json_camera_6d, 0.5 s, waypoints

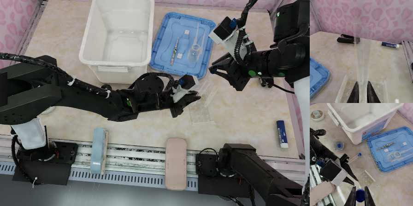R 155 -92 510, -56 -10 82, 61 -73 33, 14. L 132 -22 638, 94 -12 32, 25 88 -41, 13. Camera 704, 0 -41 -91
{"right": {"position": [0.155, -0.092, 0.510], "rotation": [-0.565, -0.682, -0.465, 0.606, -0.725, 0.327], "gripper": 0.014}, "left": {"position": [0.132, -0.022, 0.638], "rotation": [0.235, -0.463, -0.855, 0.253, 0.878, -0.406], "gripper": 0.013}}

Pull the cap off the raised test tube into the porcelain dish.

{"right": {"position": [0.195, -0.059, 0.549], "rotation": [-0.565, -0.683, -0.463, 0.595, -0.726, 0.345], "gripper": 0.000}, "left": {"position": [0.154, 0.007, 0.639], "rotation": [0.090, -0.425, -0.901, 0.251, 0.885, -0.393], "gripper": 0.000}}
